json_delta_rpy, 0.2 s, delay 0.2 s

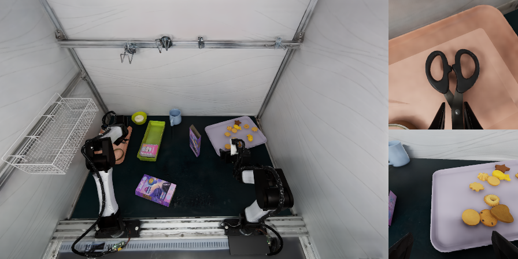R 396 -269 92, 88 21 -42, 20 -98 -7, 94. L 512 457 38, 26 58 -78, 91 -41 0, 23. Camera -125 -41 927, 63 -2 -78, -2 -100 1

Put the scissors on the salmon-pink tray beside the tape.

{"left": {"position": {"x": -1.8, "y": -0.3, "z": -5.6}, "rotation": {"roll": 0.2, "pitch": 0.4, "yaw": 0.0}, "grip": 0.17}}
